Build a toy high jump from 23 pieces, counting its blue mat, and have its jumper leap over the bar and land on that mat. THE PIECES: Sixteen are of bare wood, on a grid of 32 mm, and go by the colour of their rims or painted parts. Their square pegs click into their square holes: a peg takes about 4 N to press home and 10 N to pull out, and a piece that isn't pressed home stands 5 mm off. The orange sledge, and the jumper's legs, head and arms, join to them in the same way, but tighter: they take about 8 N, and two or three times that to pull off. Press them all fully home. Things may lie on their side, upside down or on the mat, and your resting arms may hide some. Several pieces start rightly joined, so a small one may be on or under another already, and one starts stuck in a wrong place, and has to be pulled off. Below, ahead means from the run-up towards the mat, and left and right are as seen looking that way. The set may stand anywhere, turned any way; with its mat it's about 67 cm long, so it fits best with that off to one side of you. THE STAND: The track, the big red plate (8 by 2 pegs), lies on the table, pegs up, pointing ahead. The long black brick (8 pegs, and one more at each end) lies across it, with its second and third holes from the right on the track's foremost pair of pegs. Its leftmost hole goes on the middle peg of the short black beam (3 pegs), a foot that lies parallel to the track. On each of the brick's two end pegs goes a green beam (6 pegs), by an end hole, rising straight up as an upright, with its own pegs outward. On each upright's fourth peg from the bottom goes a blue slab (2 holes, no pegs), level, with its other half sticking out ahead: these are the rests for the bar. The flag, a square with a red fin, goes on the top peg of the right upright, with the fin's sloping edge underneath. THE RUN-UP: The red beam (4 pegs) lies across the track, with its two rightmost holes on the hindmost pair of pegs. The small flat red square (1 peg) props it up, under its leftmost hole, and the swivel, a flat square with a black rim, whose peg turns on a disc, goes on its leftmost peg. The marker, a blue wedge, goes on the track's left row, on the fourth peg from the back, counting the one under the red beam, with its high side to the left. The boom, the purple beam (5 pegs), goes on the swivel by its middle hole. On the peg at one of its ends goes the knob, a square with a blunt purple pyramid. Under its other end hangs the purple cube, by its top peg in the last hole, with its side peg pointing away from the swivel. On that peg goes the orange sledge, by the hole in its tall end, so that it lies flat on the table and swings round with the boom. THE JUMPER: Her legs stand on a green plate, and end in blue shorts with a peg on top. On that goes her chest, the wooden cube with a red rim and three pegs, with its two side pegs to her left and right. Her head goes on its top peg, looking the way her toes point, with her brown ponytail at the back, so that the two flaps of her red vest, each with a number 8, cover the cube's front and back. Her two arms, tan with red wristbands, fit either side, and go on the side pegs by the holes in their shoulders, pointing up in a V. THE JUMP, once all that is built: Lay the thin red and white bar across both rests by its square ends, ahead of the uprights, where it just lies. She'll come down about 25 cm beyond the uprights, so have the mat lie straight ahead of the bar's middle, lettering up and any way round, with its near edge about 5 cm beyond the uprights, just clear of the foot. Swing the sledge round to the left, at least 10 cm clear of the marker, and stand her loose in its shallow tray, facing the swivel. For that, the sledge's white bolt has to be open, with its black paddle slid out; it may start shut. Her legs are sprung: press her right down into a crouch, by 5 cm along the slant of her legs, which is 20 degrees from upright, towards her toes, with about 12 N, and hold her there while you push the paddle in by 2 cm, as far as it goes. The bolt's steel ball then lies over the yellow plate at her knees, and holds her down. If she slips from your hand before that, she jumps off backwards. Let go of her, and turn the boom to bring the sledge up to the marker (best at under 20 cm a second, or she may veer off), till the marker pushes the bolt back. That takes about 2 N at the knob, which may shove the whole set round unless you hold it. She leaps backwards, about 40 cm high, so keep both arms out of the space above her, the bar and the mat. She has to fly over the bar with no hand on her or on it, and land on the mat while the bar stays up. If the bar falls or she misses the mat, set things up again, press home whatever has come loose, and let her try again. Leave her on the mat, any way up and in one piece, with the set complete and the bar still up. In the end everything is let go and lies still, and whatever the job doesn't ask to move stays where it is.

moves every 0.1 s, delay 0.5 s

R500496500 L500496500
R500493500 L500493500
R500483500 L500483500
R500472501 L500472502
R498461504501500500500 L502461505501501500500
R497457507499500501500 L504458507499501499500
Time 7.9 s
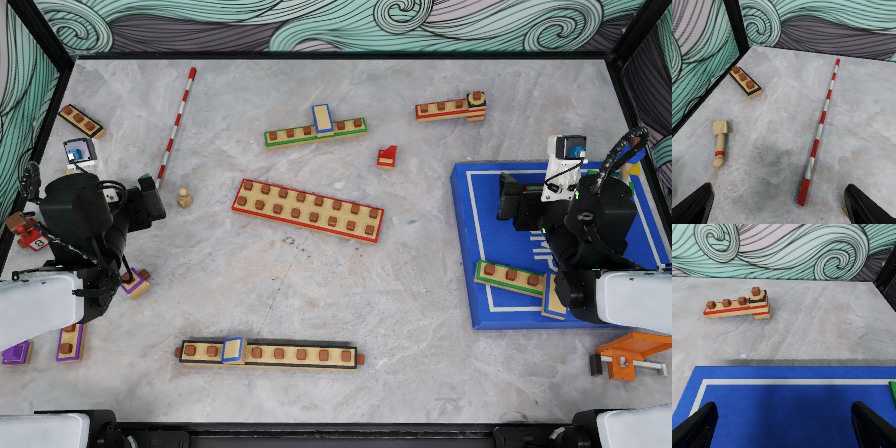C563 R578657349500541591600497501094 L414656346475547584596503527094

R493460506491500501500 L512459507493503498500
R489464504484500502500 L519463505487505497500
R484465494477500503500 L529464499481508495500
R483467484472501503500 L533466491476509495500
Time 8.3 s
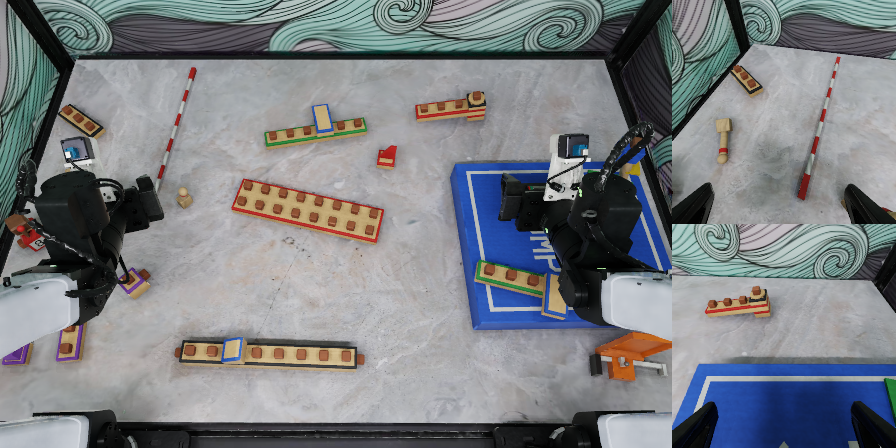C563 R578654348500542591600497501094 L414653345475548584596504527094

R485468467468502502466 L533466476473509495466
R488468454467502501466 L532467464471509495466
R492471440467503500480 L528472450469508495482
R496472430468503499500 L525474441468508496500
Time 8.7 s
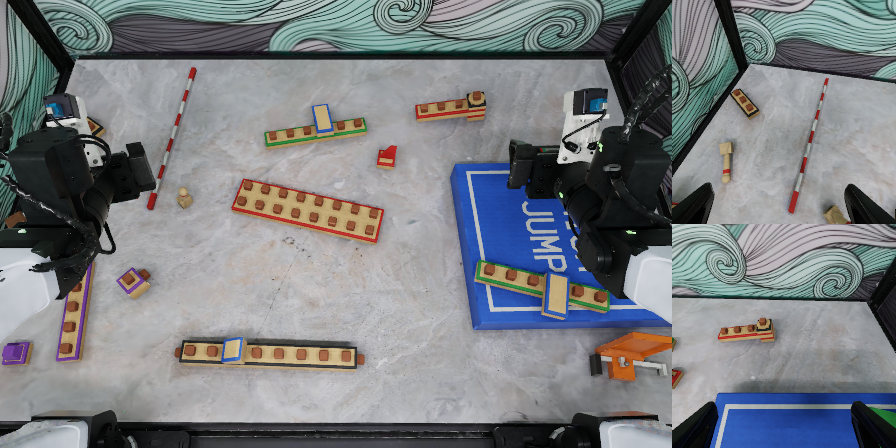C563 R576638353499545589600498502094 L417638350478551583597503524094

R499473423470503498500 L520477433469507497500
R502473420471503497500 L517479429470506498500
R505480428476502496500 L511488435473504499500
R506487439480502496500 L506494446478503500500
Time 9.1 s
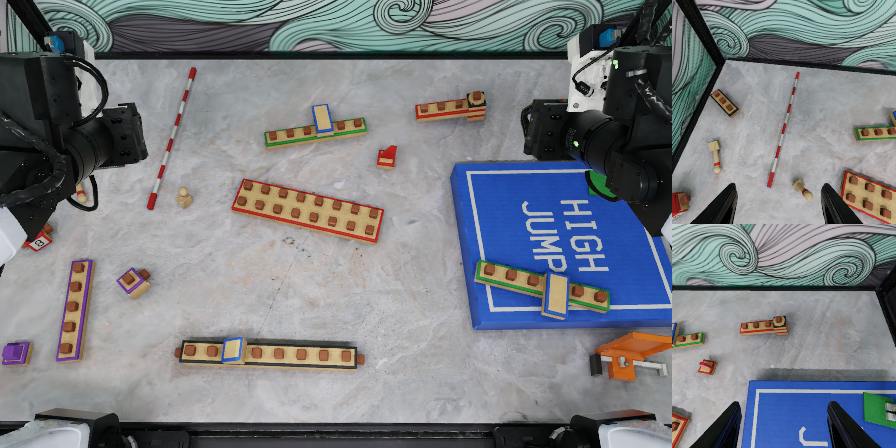C563 R570621350497563578600502503061 L428621348490565575599502512061

R507495450484502497500 L502500457482501500500
R505495460488502497500 L501500467485501500500
R504493469492501498500 L502497475489501500500
R503491475495501498500 L502495481492500500500
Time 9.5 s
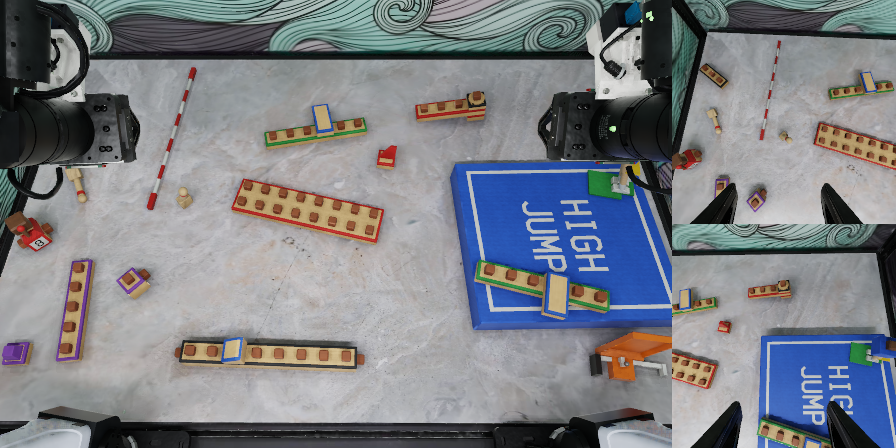C563 R568609334497579561600502501061 L435608333498580560600500504061

R503490479496501498500 L502496483494500500500
R503489481497501498500 L501496485495500500500
R503489482 L501495487496500500500
R503491483 L501494487496500499500
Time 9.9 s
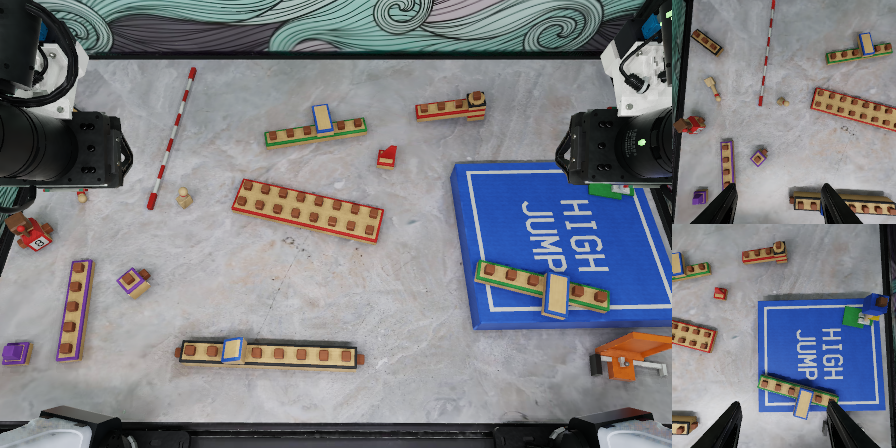C563 R569607322499587549600501500061 L436606322499588547600500501061

R502492483498501499500 L502494488497500499500
R502491486 L501496491
R502491489 L501497493
R502493491 L501497495
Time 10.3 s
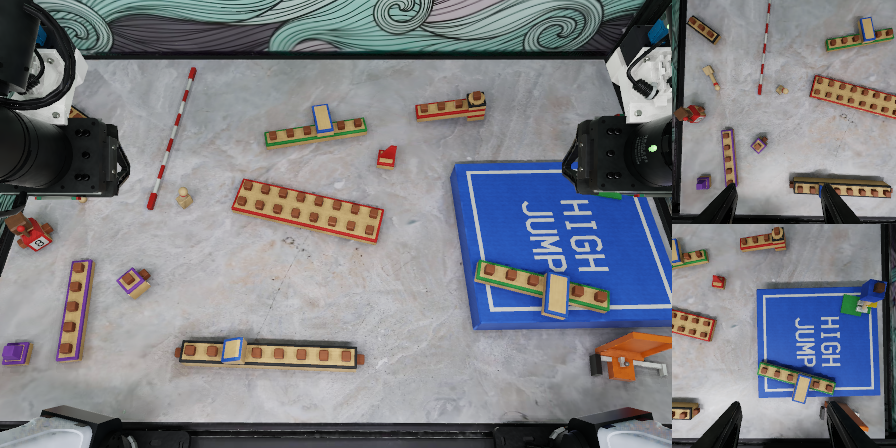C563 R569605318500589546600500500061 L437605318499590543600501500061

R502493492 L501496496
R501493492 L501496497
R501494493 L500496497
R501496495 L500498498
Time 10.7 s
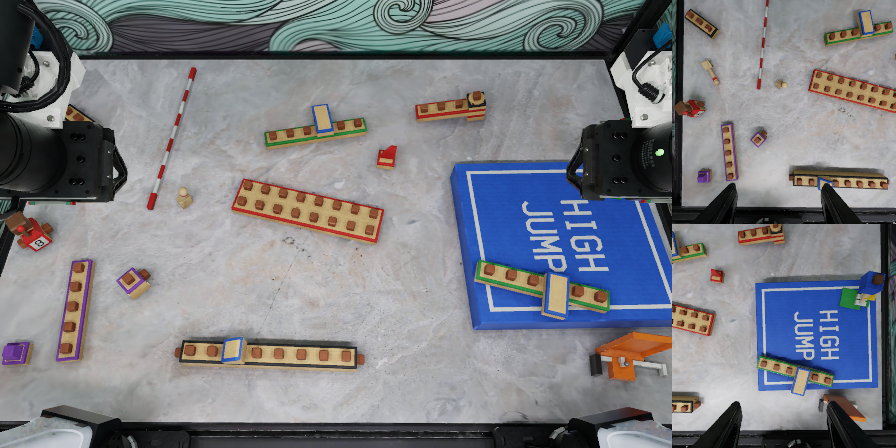C563 R570604316501590544600500499061 L437604316500591541600500500061

R501498498
hold
hold
hold
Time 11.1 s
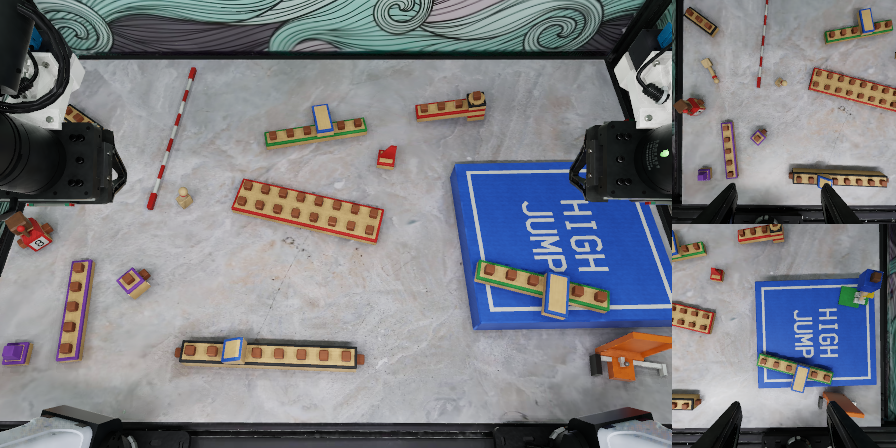C563 R570603315501590544600499499061 L437603315500591541600500500061

hold
hold
hold
hold
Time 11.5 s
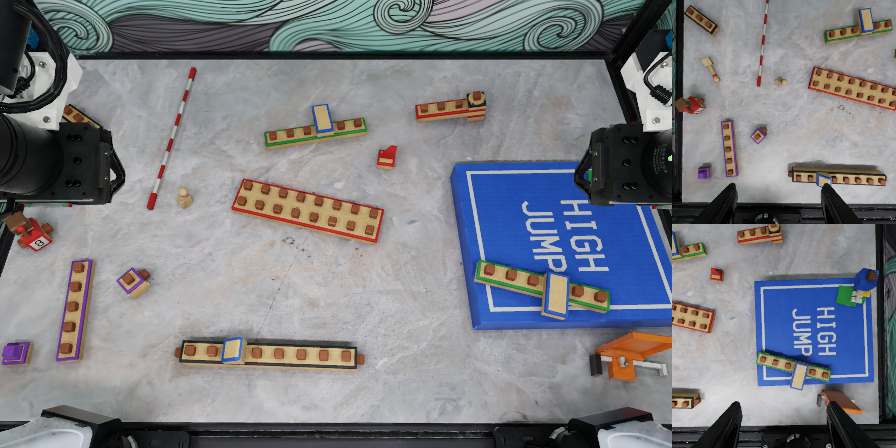C563 R570602313501590544600499499061 L437603315500592540600500500061

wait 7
R495503506500497500523 L498503507500499500482
R490505511500494500523 L497506514500498500482
R481510521500489500514 L492513526500496500490
R475514528500485500500 L489518534501495500500
R473515529500484500500 L486520536502494500500
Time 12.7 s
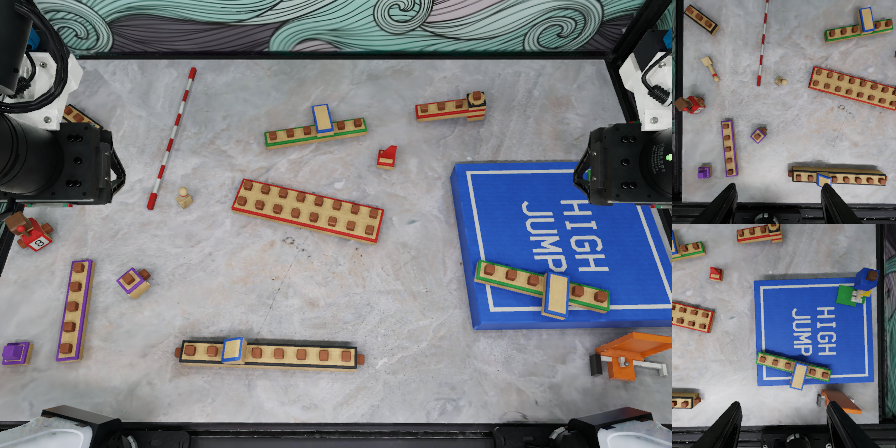C563 R570602314502590544600499499061 L437603315500592540600500500061

R470517529500483501500 L484524536502494501500
R468518528501482501500 L483525536502495501500
R466519528501480501500 L481526538502495501500
R474516521501484501500 L484520529502496501500
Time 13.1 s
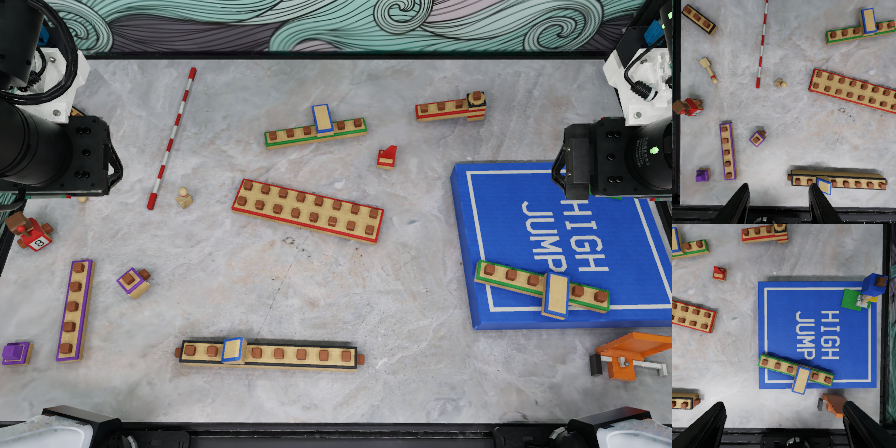C563 R567604317500590543600498504083 L437605319500592539600500502043

R473519519500484501500 L483521528502496501500
R471521519500483501500 L481523527502496501500
R465525521500481501500 L476528530501495501500
R473522516499484501500 L481525524501497501500
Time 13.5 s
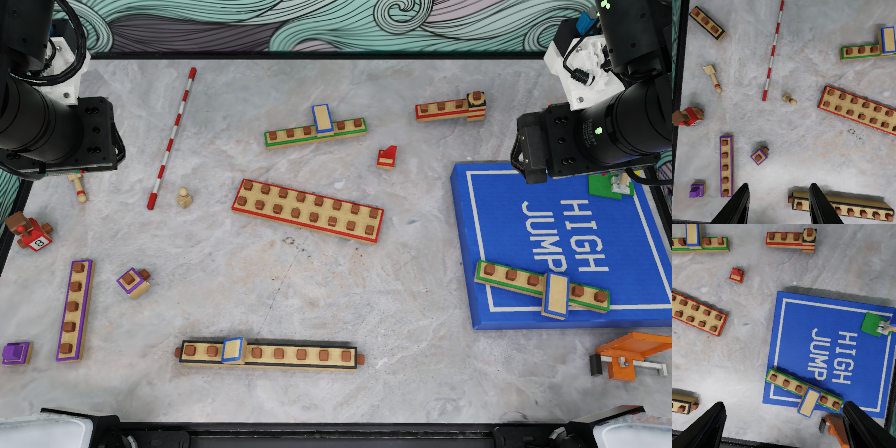C563 R559609326494591542598498518083 L432612329497592539600499510043

R472523515499484501500 L480525523501497501500
R470523515500483502500 L478525523502497501500
R464527516500481502500 L472530526502495501500
R471524512500484502500 L477527520501496501500
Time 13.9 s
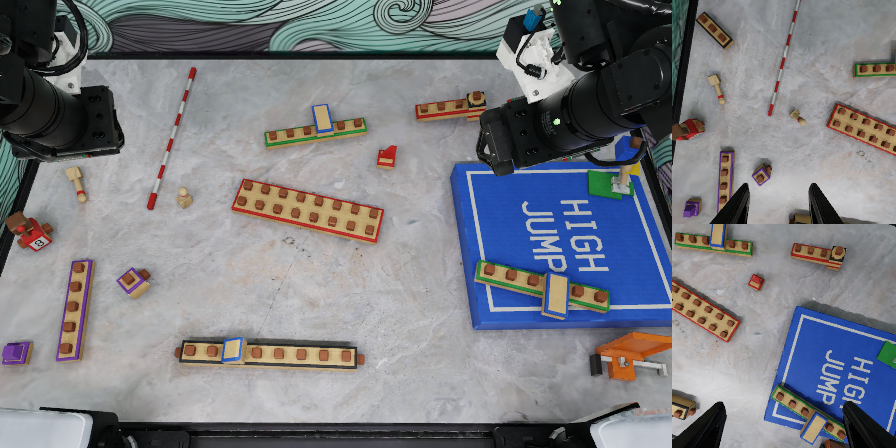C563 R551614333488590541595498532083 L427618338494592540599499515043

R471525511500484502500 L477528518501496501500
R470526510500483502500 L475527518501496502500
R464530512500481502500 L470532519501495502500
R471527508500484501500 L475528515500496502500
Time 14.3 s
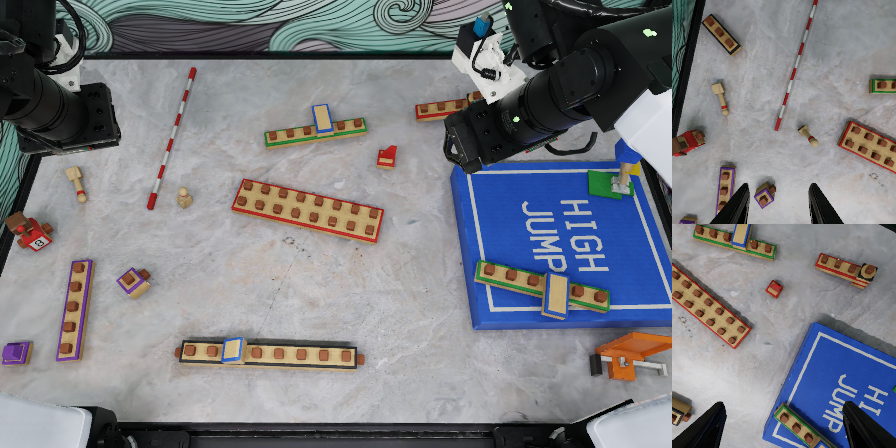C563 R542620338482590539589498545083 L422626345492591540598499520043

R470528506500484502500 L474529512500497502500
R469527505501483502500 L472529512501496502500
R464532506501481503500 L466534513501495502500
R471529503499484502500 L473530509500496501500
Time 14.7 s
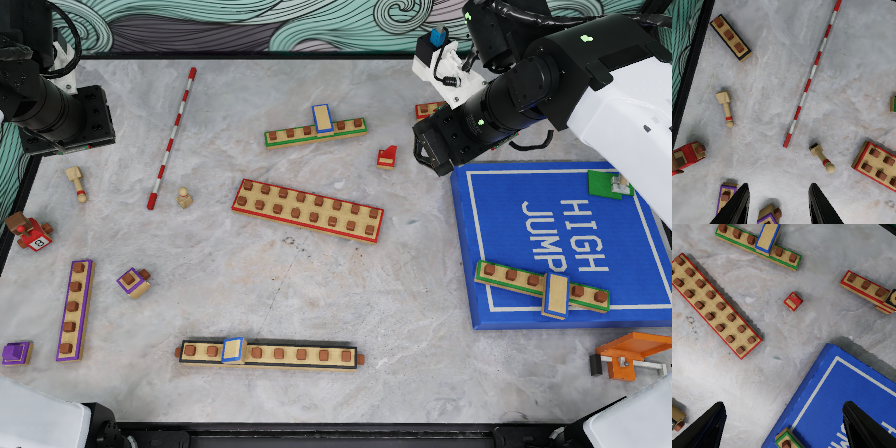C563 R534627342476590536582498557083 L415633351490591540597499526043

R472531501499484502500 L473530508501497501500
R470530501500483502500 L472530507501497502500
R465534500501481503500 L467535507501495502500
R472530498500484502500 L473531505500496501500
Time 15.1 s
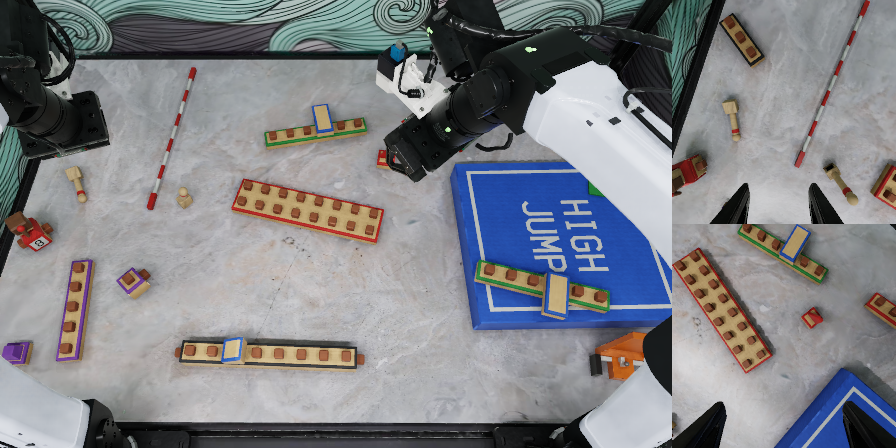C563 R525634345471590534573498568083 L408641355487591540595500531043

R472531496500484503500 L474530502500497501500
R472531496500483503500 L474528502501497502500
R467536495500481503500 L471531501501496502500
R473533493499484503500 L476528499500497501500
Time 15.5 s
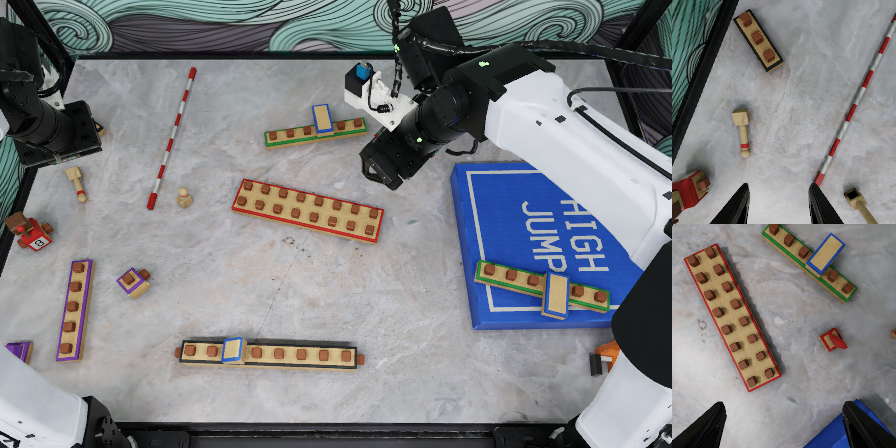C563 R516642347466589530563498578083 L400650358485591539593500536043

R476530492500485503500 L482523498
R479523493501486504500 L487515499500499501500
R480523493500487503500 L489513498
R482525491499488502500 L490514497
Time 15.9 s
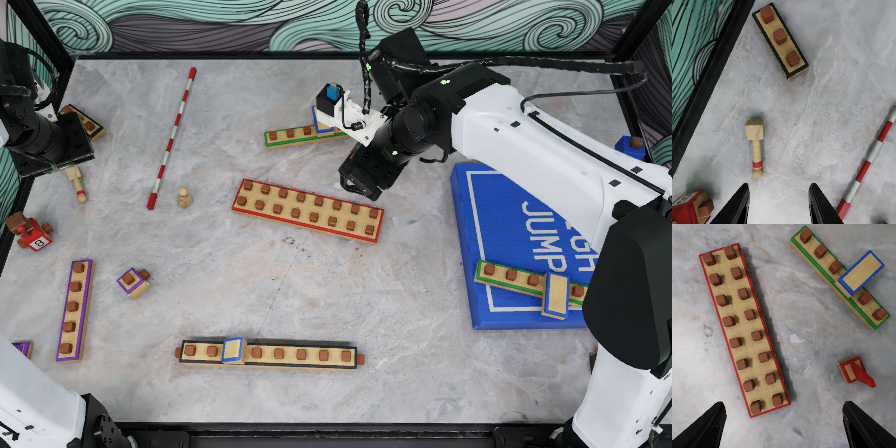C563 R508650348461588526551497586083 L393658359483590539591500541043

R485524491498489502500 L490515495
R489518492499491502500 L491514494
R491516493499492502500 L493513494
R492515492498493502500 L495511494
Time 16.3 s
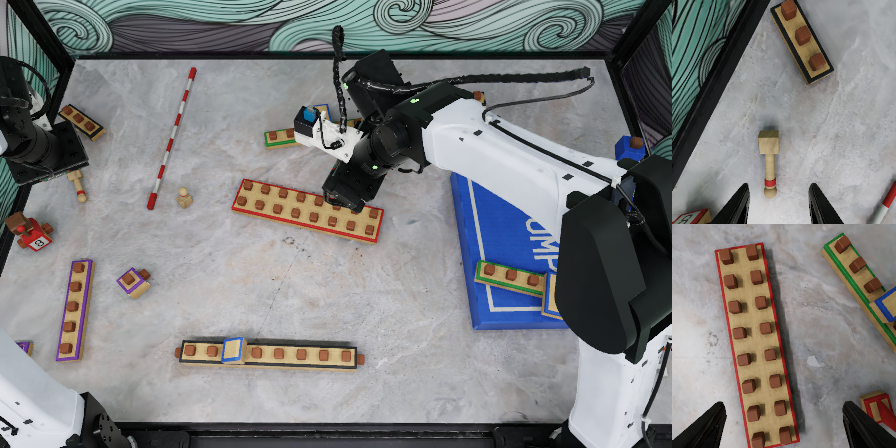C563 R500657347457588522541497591083 L388663360481590539590500544043

R492517491497493502500 L496511494
R493518490497493501500 L496510493
R493518490497493501500 L496511493
R495515490497494501500 L497509494
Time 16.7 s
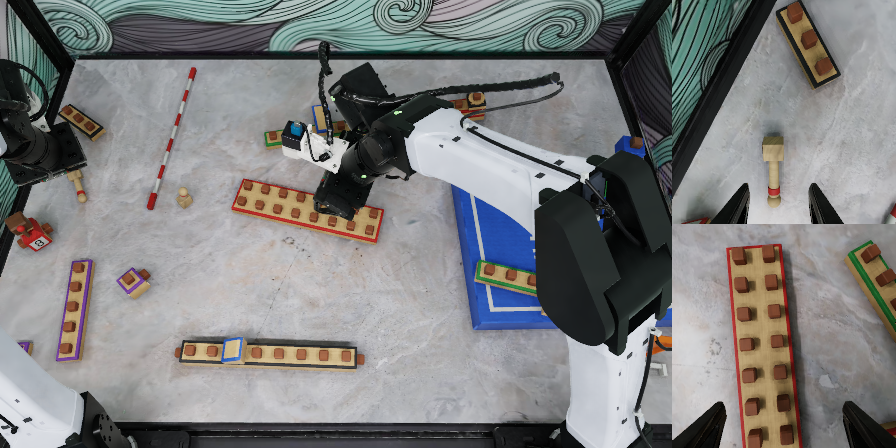C563 R496662346455587520534496594083 L386664360480590540590500544043

R496513491497495501500 L498506497
R498511492497496501500
R499511492497496501500
R500511492497496501500
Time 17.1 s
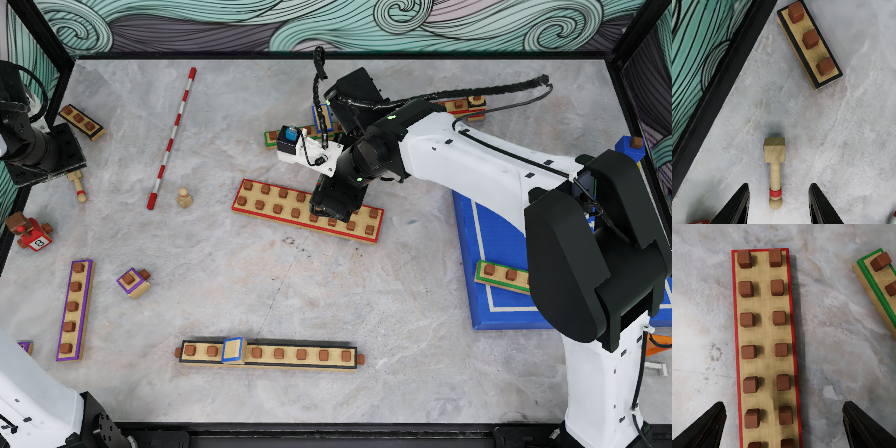C563 R494664346454587519530496595083 L386665360480590539590501544043

R500511491496496501500
R501511492496497500500
R501508495497498500500
R501504497
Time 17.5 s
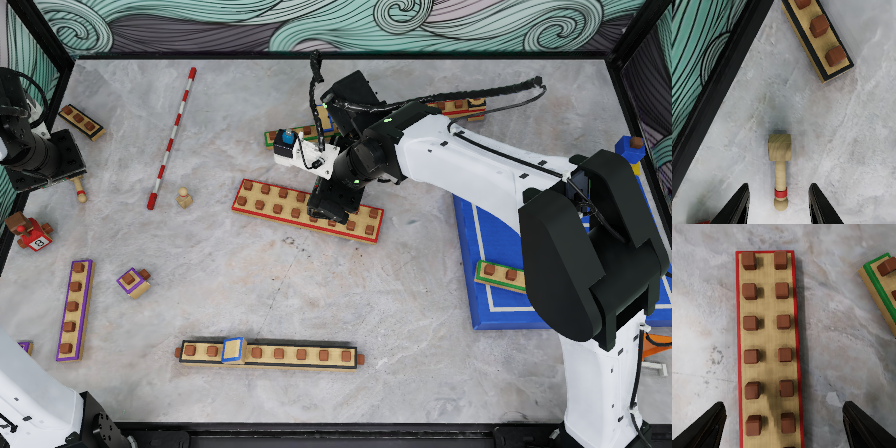C563 R493665346453586519529495596083 L385667359480590538590501544043

hold
hold
R502499500
R502499500
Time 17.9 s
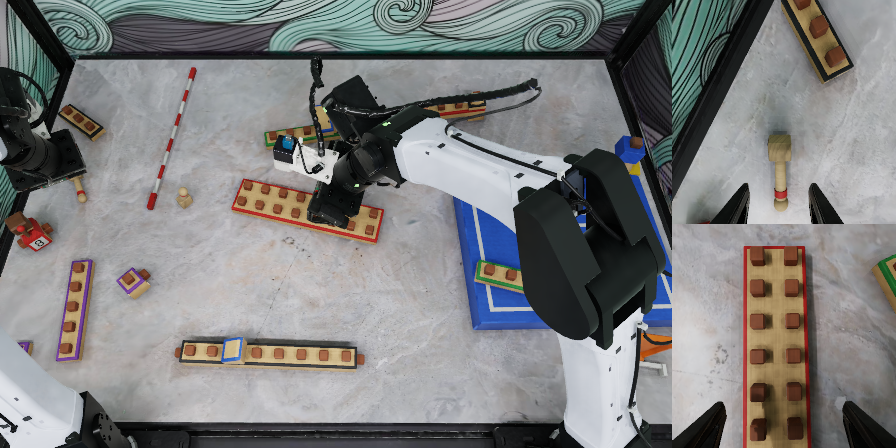C563 R493667344452586515526497597083 L385667359480590538590501544043

hold
R502499501
hold
R498504500 L497505501499498500500
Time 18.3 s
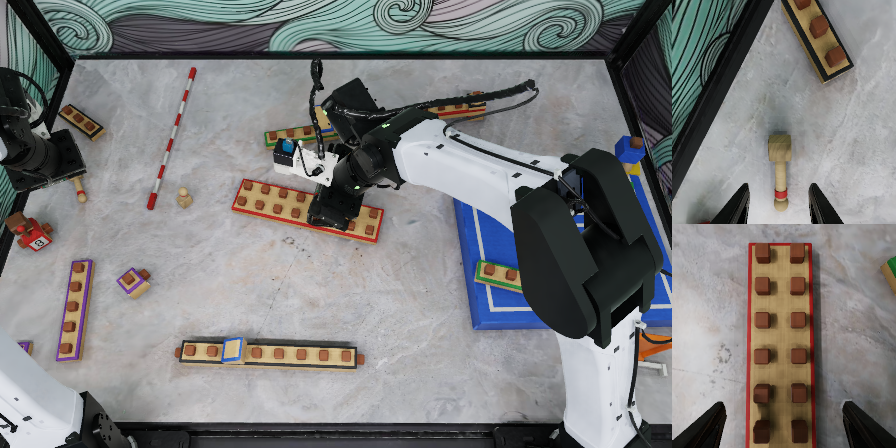C563 R493668344451586514525499597083 L385667359480590538590501544043

R494508500 L495511502498497499500
R492514501 L494517505498497499500
R490517503 L493516508
R489515503 L494508511
R489511504 L494501514504498501500
R489507505 L493498516505499501500
R489505506503502501500 L493499516504499501500
R489504506502502501500 L494499514504499501500
R489505506502502501500 L495500513503499501500
